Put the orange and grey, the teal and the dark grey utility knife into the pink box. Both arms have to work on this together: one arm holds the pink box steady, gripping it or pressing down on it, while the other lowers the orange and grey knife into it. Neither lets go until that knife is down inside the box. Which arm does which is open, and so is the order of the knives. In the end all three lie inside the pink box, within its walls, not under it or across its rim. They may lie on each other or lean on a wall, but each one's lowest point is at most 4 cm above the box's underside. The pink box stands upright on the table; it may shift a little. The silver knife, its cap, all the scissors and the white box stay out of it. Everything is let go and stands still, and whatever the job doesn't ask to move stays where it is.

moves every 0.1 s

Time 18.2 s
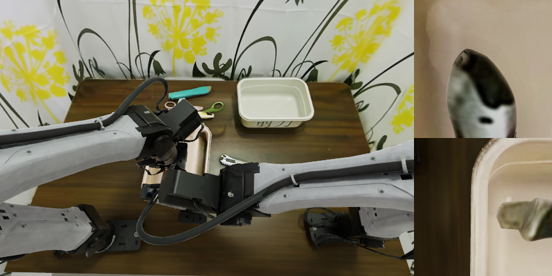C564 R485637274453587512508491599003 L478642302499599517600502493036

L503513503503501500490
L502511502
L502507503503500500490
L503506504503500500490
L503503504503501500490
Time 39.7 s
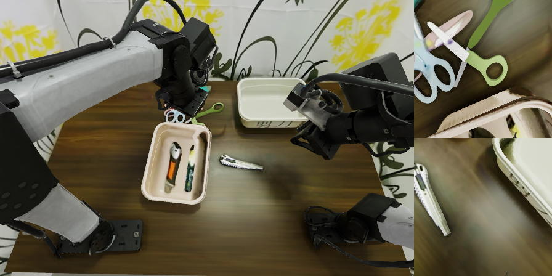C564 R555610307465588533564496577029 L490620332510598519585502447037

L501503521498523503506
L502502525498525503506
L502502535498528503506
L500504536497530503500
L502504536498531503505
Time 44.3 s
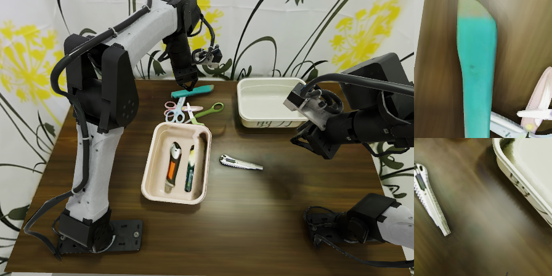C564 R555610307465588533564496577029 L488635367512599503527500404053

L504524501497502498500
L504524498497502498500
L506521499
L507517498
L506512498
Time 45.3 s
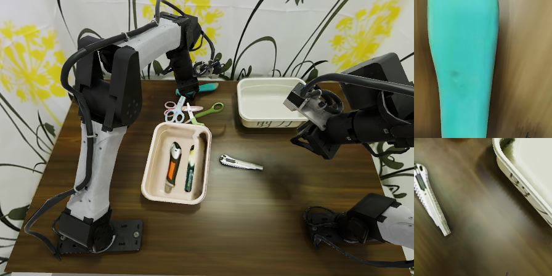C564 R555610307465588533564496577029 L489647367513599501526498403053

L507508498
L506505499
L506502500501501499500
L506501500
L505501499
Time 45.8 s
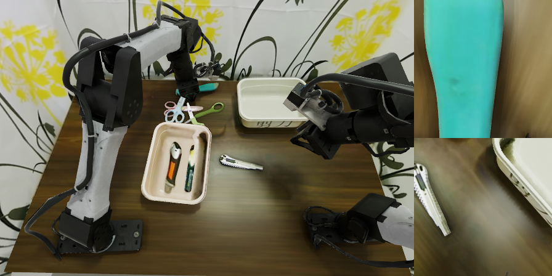C564 R555610307465588533564496577029 L489649367513599502526498403053

L505499499
L505499499
L505499499
L505499499
L505499499
L505499499
L505499499
L505499499
L510497503501502498500
L513495506501503498500
L514494507501503498500
L515494508502504497500
L515495507502504497500
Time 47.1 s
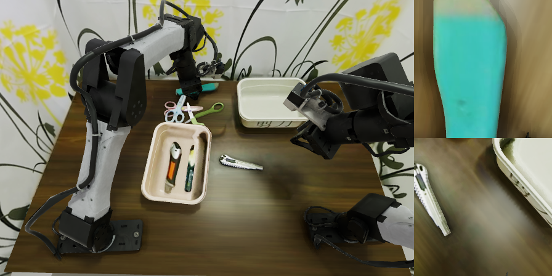C564 R555610307465588533564496577029 L492649369515599502524499403053

L514495507502505497500
L513495506501504498500
L512496506501504498500
L511496506502504498500
L507497504501503499500
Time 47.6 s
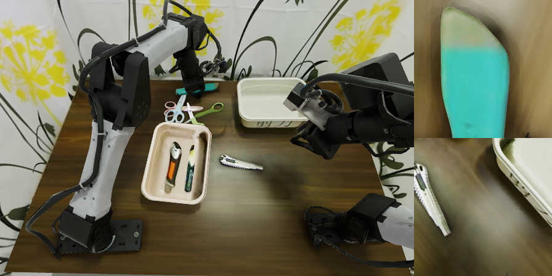C564 R555610307465588533564496577029 L495649371517599502521499402053

L503499501
L503498502
L502499500
L502499500
L502499500
L502499500
L502499500
L502499500
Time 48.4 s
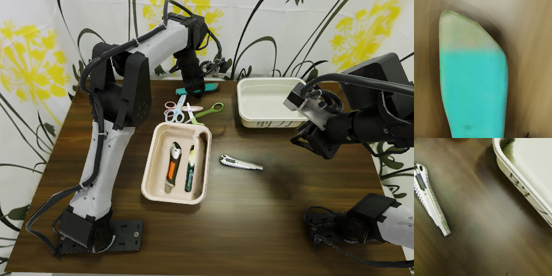C564 R555610307465588533564496577029 L495649371517598502520499402053

L502499501
L502498502
L502498502
L502499501
hold
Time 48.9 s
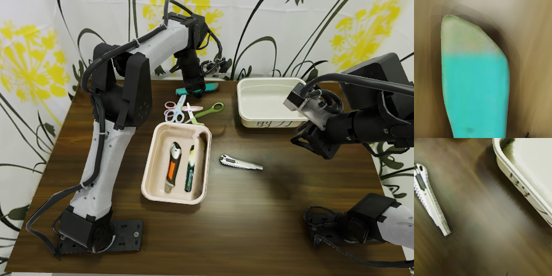C564 R555610307465588533564496577029 L495649371517598502519499402053

hold
hold
hold
hold
L499499500500499500460
L500499500500499500460
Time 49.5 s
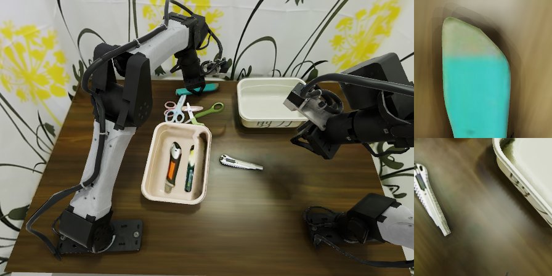C564 R555610307465588533564496577029 L495649371517598502519499402032

L499499500500499500468
L499499500500499500471
L499499500500499500471
L499499500500500500471
L500494501
L500490502
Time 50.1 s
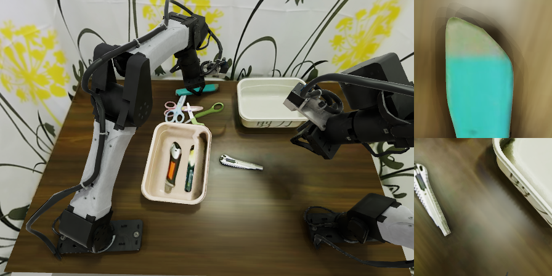C564 R555610307465588533564496577029 L495648370517599501519498402030

L501477504502499499490
L501469504503498498490
L498460495503490497490
L496449488503482496490
L494441475502476496490
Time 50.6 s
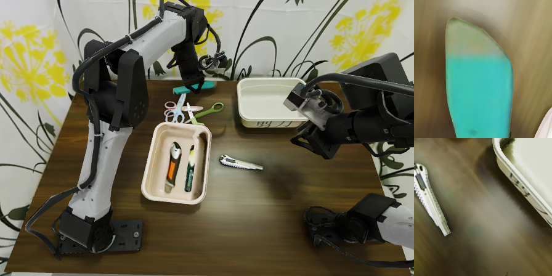C564 R555610307465588533564496577029 L494642367516599499526495403030

L496437470503474495490
L498450466503473495490
L498465466501472495490
L496479465499470496490
L495485467498470497490
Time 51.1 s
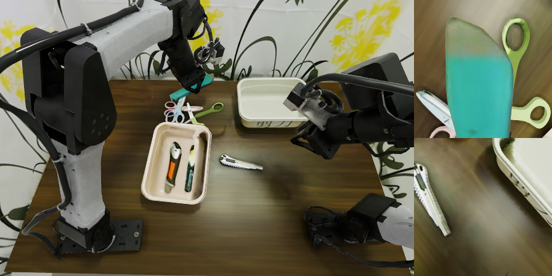C564 R555610307465588533564496577029 L493625354520598507554495416030

L496488464499470497490
L496489461500470498490
L495490471500477499490
L495491471501477499490
L494494469501476498490
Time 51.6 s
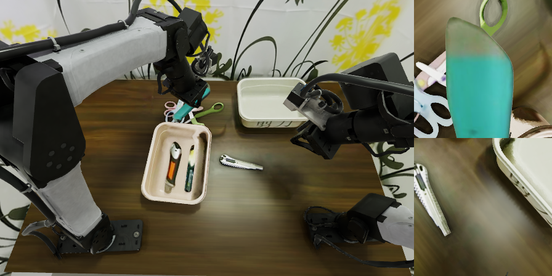C564 R555610307465588533564496577029 L493624340521597509576490436030

L494495470501480499490
L495493470501479499490
L495494468501476498490
L494496472501479499490
L494494472502478499490
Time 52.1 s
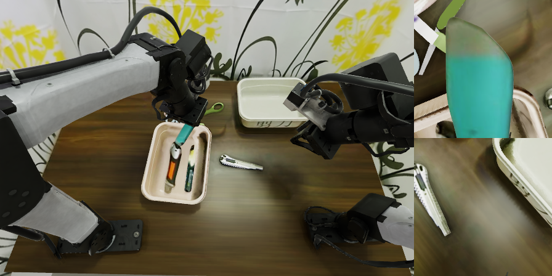C564 R555610307465588533564496577029 L493624324520597511589487456030

L494495469502476499490
L494496474502479499490
L494495474502477498490
L493497470502475498490
L493498474502479499490
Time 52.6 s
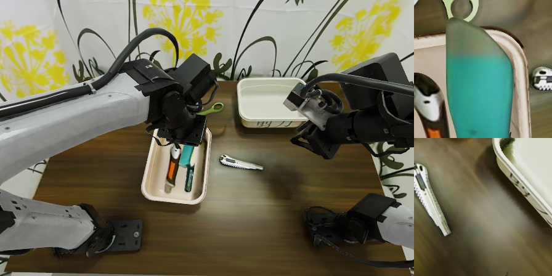C564 R555610307465588533564496577029 L493623310518597513596485477030

L493505476503484500490
L492514476503488501490
L491516476502492502490
L492523487502493502490
L493529497502494502490
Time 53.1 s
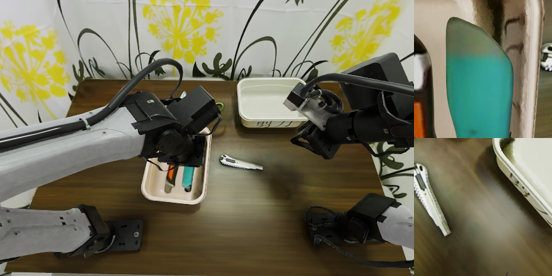C564 R555610307465588533564496577029 L493629299518597515598484489030

L491534499501496504490
L491527499501497505490
L492524499501498504490
L493521501502498503490
L492522501502498503490
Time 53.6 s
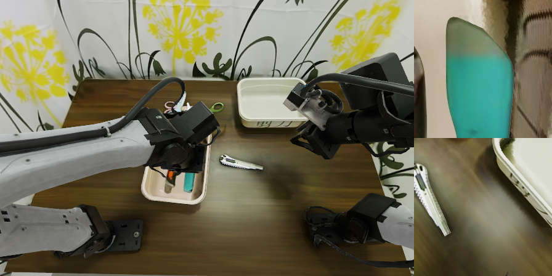C564 R555610307465588533564496577029 L493638298517597515598484491030

L492520501502499504490
L492517501502499504490
L493515502502499503490
L493512501502499503490
L495506504503498502490
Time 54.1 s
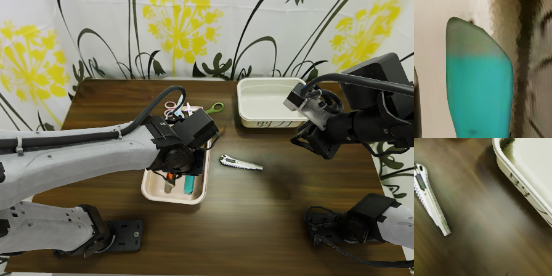C564 R555610307465588533564496577029 L493644298516598515598485491030

L498500507504498501490
L498499507503498501490
L497500506503498501490
L497500506503498501490
L497500506503498501490
L497500506503498501490
L497500506503498501490
L497500505503499501490
L497500504
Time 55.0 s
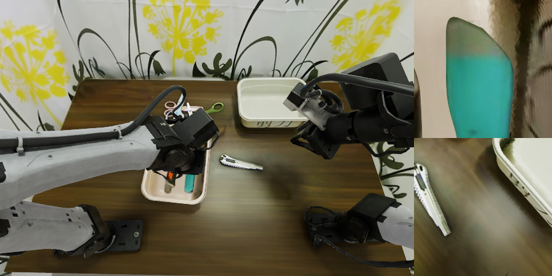C564 R555610307465588533564496577029 L493643299516597517598485491030

L497500502
L498501501
hold
hold
L499501498
hold
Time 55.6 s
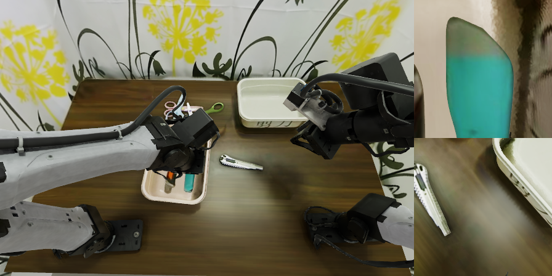C564 R555610307465588533564496577029 L492644300515597518599486491030

hold
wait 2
L500499500500500500514
L500499500500500500510
L500499500500500500508
hold
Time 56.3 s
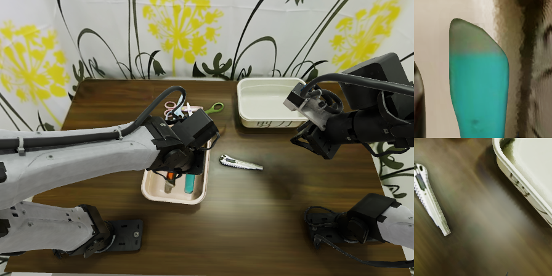C564 R555610307465588533564496577029 L492644300515597518599486491040

hold
hold
L503492502501500499500
L506484505502500497500
L508472506503500496500
L511460508504500494500
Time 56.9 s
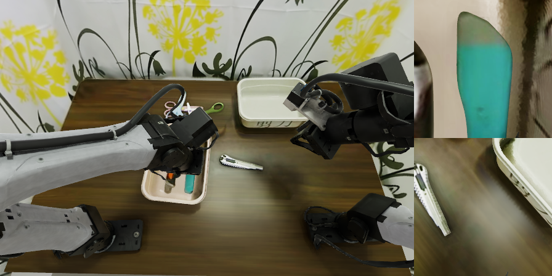C564 R555610307465588533564496577029 L491642299514598517599487491040

L511449509505500494500
L510445507504500495500
L504443502503500497513
L499444497501500498513
L497456495501500499519
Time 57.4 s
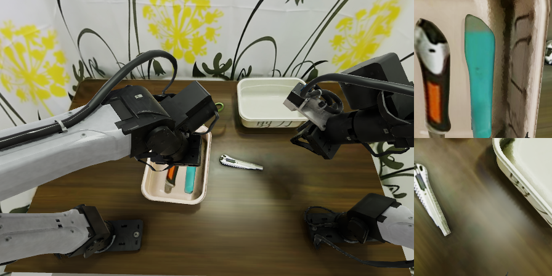C564 R555610307465588533564496577029 L490621298514598517599487491055

L499469496501500499513
L501483498501500499506
L504489500
L506490501502500497500
L506490501502500497500
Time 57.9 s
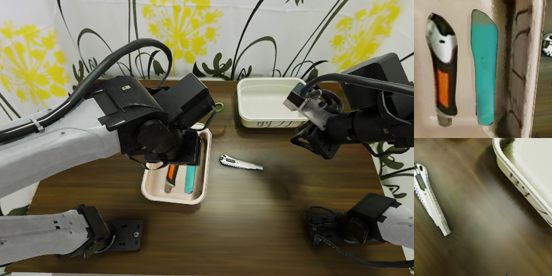C564 R555610307465588533564496577029 L488617296513598516599488491064

L506490501502499497500
L505493501
L503496501
L501498501
hold
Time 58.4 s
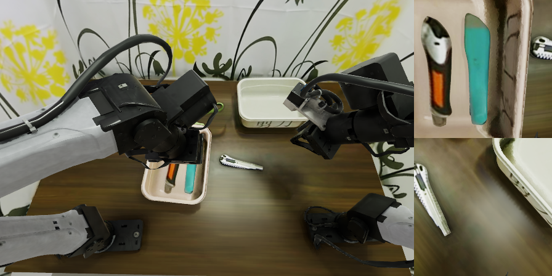C564 R555610307465588533564496577029 L489615297515597518599486492064

hold
hold
hold
hold
hold
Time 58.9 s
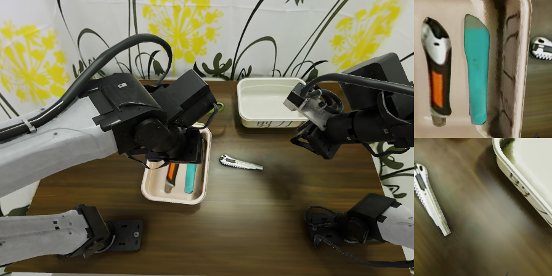C564 R555610307465588533564496577029 L490615297515597518599486492064

hold
hold
hold
hold
hold
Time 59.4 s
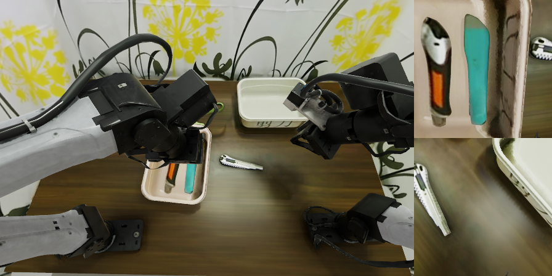C564 R555610307465588533564496577029 L490615297515597518599486492064

hold
hold
hold
hold
hold
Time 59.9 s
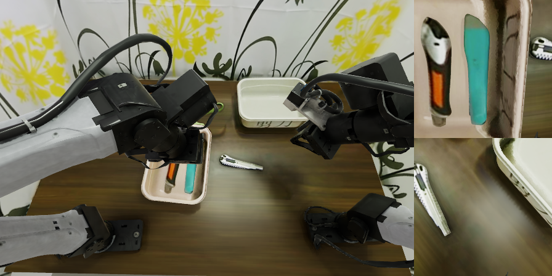C564 R555610307465588533564496577029 L490615297515597518599486492064

done
